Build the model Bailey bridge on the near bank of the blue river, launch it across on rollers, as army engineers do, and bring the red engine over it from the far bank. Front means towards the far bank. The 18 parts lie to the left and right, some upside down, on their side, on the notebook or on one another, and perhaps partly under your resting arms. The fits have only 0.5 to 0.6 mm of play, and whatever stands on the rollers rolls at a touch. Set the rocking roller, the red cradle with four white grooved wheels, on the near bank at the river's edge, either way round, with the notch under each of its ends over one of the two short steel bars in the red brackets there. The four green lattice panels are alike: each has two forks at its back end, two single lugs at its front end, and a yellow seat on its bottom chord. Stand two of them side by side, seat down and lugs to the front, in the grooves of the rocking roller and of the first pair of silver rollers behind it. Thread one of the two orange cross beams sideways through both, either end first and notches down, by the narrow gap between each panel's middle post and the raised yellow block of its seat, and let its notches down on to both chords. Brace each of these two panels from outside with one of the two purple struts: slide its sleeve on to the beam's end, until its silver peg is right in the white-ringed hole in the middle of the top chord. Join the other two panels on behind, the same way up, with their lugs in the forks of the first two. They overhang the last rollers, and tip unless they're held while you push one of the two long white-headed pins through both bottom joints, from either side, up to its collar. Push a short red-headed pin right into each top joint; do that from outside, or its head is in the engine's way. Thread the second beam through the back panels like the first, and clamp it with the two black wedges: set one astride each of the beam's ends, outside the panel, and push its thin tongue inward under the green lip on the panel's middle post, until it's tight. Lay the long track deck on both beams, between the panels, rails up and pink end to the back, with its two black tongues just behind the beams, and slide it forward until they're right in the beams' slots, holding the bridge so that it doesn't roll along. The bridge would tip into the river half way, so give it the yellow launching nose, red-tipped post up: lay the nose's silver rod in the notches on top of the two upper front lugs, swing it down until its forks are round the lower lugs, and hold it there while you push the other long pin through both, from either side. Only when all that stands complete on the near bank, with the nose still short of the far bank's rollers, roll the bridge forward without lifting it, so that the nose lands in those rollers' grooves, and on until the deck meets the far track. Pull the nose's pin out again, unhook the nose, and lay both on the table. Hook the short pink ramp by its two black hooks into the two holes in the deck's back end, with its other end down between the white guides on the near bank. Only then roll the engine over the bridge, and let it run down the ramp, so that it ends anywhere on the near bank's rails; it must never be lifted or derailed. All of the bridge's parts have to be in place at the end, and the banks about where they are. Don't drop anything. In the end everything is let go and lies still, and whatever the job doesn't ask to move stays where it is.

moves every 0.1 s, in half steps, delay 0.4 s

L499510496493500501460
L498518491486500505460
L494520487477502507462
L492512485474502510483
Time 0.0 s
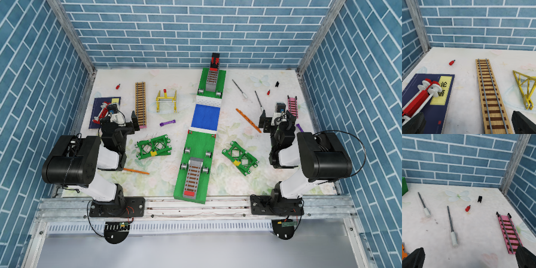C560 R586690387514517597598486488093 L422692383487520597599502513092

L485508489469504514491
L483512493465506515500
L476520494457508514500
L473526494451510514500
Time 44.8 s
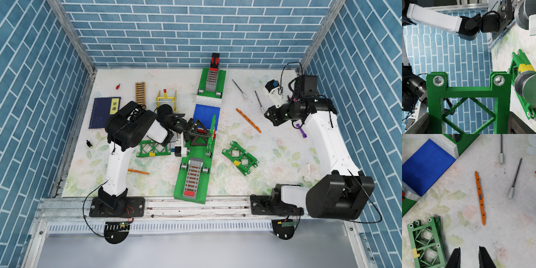C560 R569671370471582549586500551020 L514688348588500452503600505078

L498510507493496504490
L500510506493496504490
L500510506493498504490
L500510506493498504490
L500510506493496504490
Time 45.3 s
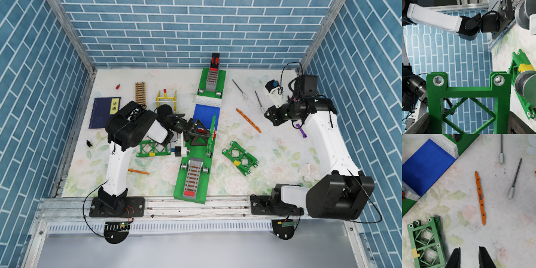C560 R569671370471582549586500551020 L514688348588500452503600505078

L500510506493498504490
L500510506493498504490
L501510504493498504490
L503510503493498504490
L503510503493498504490
L501510504493498504490
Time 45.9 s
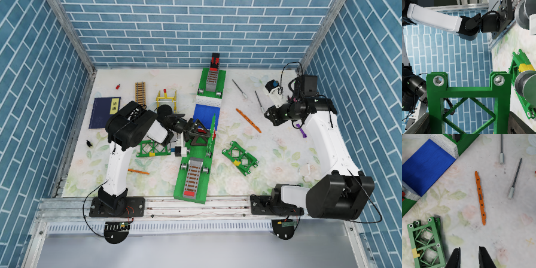C560 R569671370471582549586500551020 L514688348588500452503600506078

L501510504493498504490
L501510504493498504490
L501510504493498504490
L501510504491498505490
L501510504491498505490
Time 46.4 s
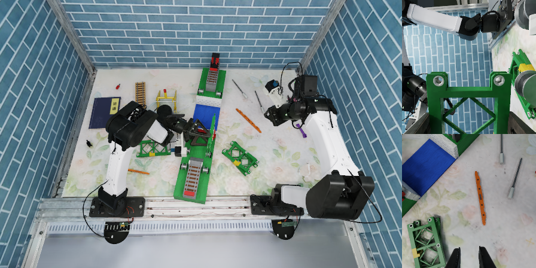C560 R569671370471582549586500551020 L514688348588500452503600506078

L501510504491498505490
L501510504491498505490
L501510504491498505490
L501510504491498505490
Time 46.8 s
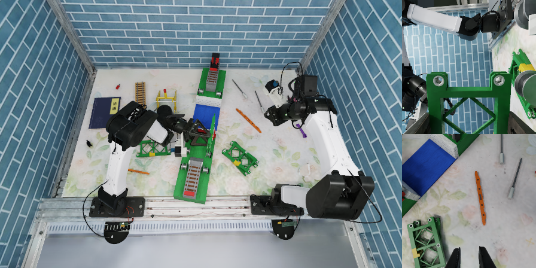C560 R569671370471582549586500551020 L514688348588500452503600506078

L501510504491498505490
L501510504491498505490
L501510504491498505490
L501510504491498505490
L501510504491498505490
L501510504491498505490
L501510507491498505490
L499510508491496505490
L499510508491496505490
L499510508491496505490
L499510508491496505490
L499510508491496505490
L499510508491496505490
L501510507491498505490
L501510507491498505490
L501510507491498505490
L501510507491496505490
L499510508491496505490
L499510508491496505490
L499510508491496505490
L501510507491498505490
L501510507491498505490
L501510507491498505490
L501510507491496505490
L501510507491496505490
R495496486493500504513 L500506506491498505490
R489492472485502508513 L500500506491498505490
R472478456475504514507 L501488504493498504490
R455456446470506521500 L501476502494498502490
R459460459477506520500 L501476502494498502490
R448468453472506519500 L500466500498500501490
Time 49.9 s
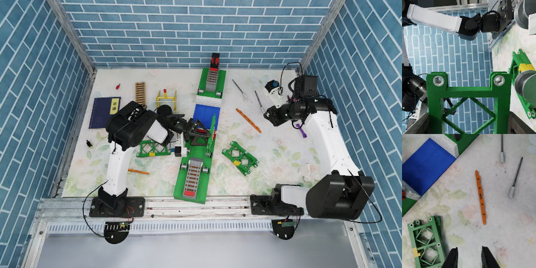C560 R569672369470583548586502551029 L514688348588500452503600506078

R440476446468508518500 L499458498
R435470447468508515500 L498452494
R432470450468512515500 L490446495503502497490
R434476449464514513500 L483440496503502497490
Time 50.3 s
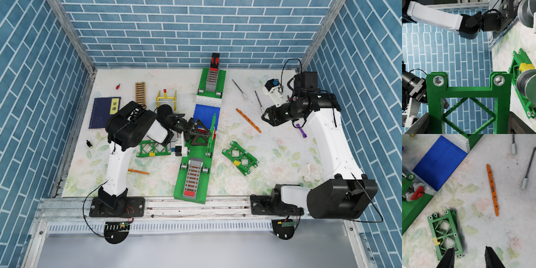C560 R565667363467585540587511548033 L515687348588500453502600504078

R435480450464514510500 L478438496503502497490
R432482450463516506500 L470438499496500501490
R431484451463516503500 L461440504490498504490
R436488457467516502500 L457446503487498506490
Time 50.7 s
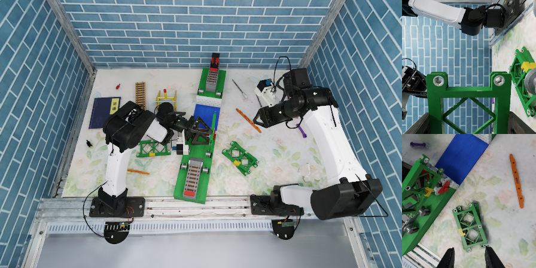C560 R554662356461587529586523545033 L515686350590500456500600499078

R439494460467518499500 L454448493493498504490
R436498460468518496500 L451446484500498503490
R438504469470516497500 L452442470513496499490
R445508479475516495500 L454440463520496499490
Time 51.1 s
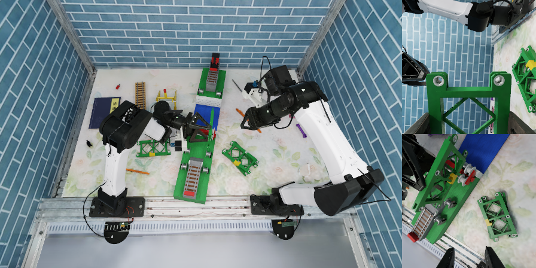C560 R542659348458589516586533539033 L513682352591499459498600492078

R470512489480514496500 L466456455520494501490
R482508495488512495500 L476474454515494505490
R493502498493508495500 L486502448506488513490
R496500498496504498500 L493520440500484521490
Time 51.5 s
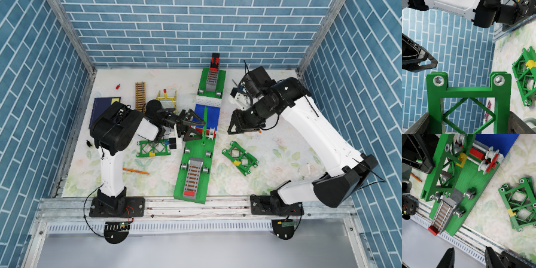C560 R531660342459591504587538531033 L508678352594499465496599487078

L509528425502482527490
L523528416506482532490
L516516436508488522490
L522514443508488522490
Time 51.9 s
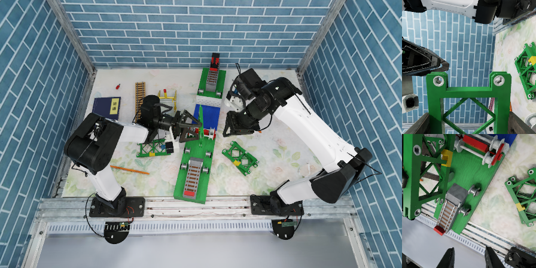C560 R528662340460592500589539525033 L505674348597505474493599492078

L532508445511488522490
L532498448512492516490
L535484448512496511490
L532478464511496506490
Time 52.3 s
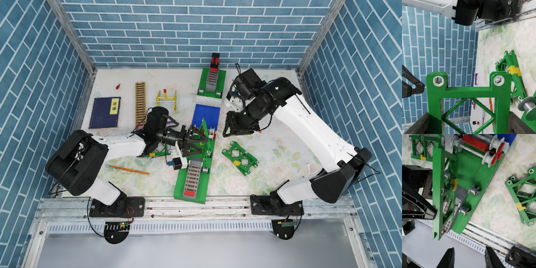C560 R528662340460592500589539524033 L509680338596521484477597491078

L533470468510496502490
L530456474509500495490
L527446482508500491490
L527440485508502488490
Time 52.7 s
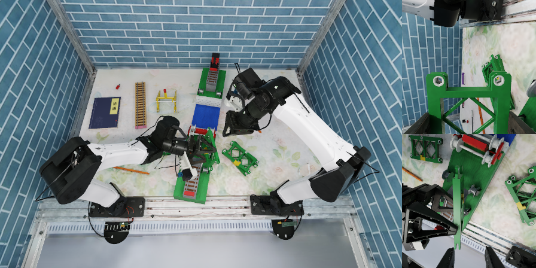C560 R528662340461592499589538523033 L515686330593536490463593493078

L528438481507504486490
L527438479505506485490
L523440480502506485490
L518442484501508483490
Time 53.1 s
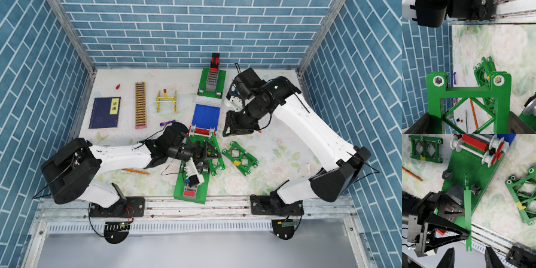C560 R528662340461592499589538523033 L519688327590544494456589495078

L518442481501508483490
L521440479503510482490
L521442476503510482490
L518442481501510480490
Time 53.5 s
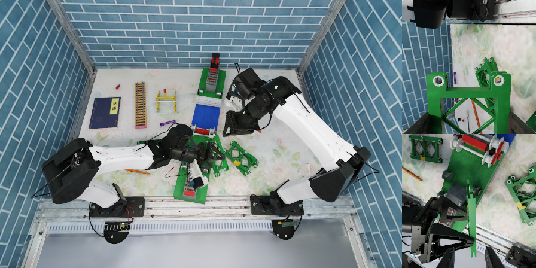C560 R528662340461592499589538523033 L522687326589546496454589496078

L514444485500510482490
L512444487500510482490
L512444487500510482490
L511446485500510482490
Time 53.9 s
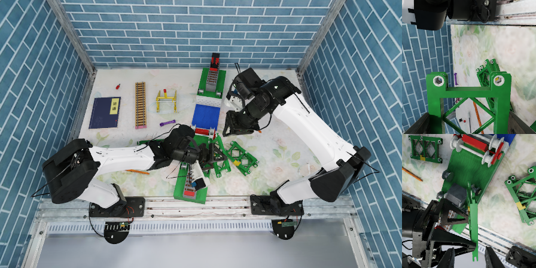C560 R528662340461592499589538523033 L523687325588547496453588497078

L509450486500510482490
L507456486501510483490
L506464489501508486490
L503478492501504492490
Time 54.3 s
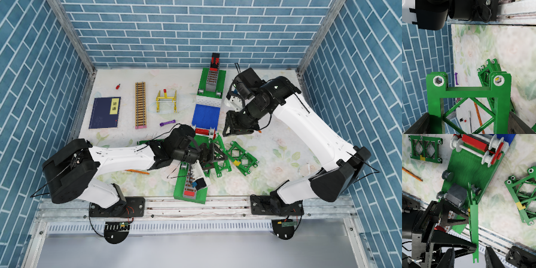C560 R528662340461592499589538523033 L524686325589546496454589497078

L502492496
hold
hold
L498504501
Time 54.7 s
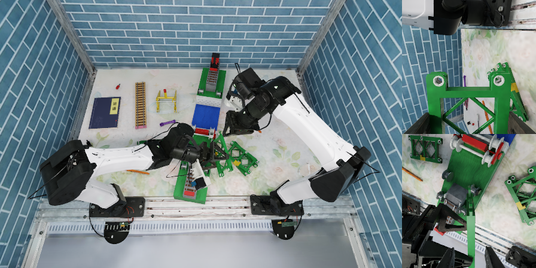C560 R528662340461592499589538523033 L525681323591540493460592499078

L498504501
L498504501
L498504501
L498504501
L498504501
L498504501
L498504501
R495504504502502499500 L498504501
R492506507503502500500 L498504501
R488516508 L498504501
R487524506
R487534503
R489536502
